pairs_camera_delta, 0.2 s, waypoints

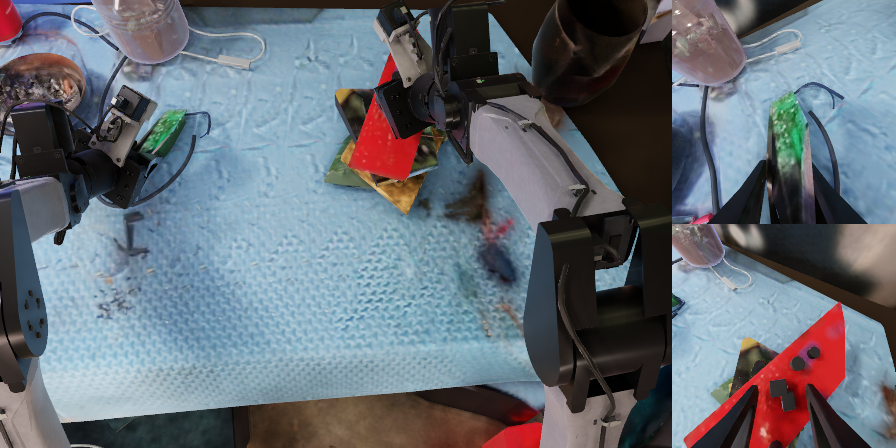R 82 -168 900, -31 -22 92, 86 -47 18, 51. L -266 -97 962, 34 -32 88, 84 53 -13, 40. Camera 847, 2 -44 -90

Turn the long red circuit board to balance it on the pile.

R: position x=+0 y=+4 z=+3 rotation rx=-0.6 ry=+0.0 rz=-0.2 grip=-1 | L: position x=+0 y=+0 z=+0 rotation rx=+0.0 ry=-0.1 rz=+0.0 grip=-40
